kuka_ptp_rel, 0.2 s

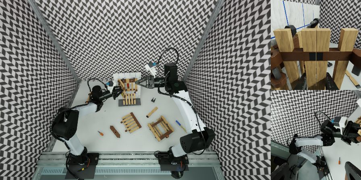R joints 12 88 97 -33 -72 28, 316 -73 425, 9 99 -14, 61 -16 -77, 83. L joints -17 103 57 45 44 2, 430 51 242, 48 -88 -1, -88 -48 0, 25. Camera -113 -59 887, 63 1 -77, 0 -100 -1

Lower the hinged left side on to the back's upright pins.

R: GRIP(83.0)
L: PTP_REL {A1 -0.07, A2 0.52, A3 -0.40, A4 0.89, A5 -0.06, A6 0.01}
L: GRIP(0.0)
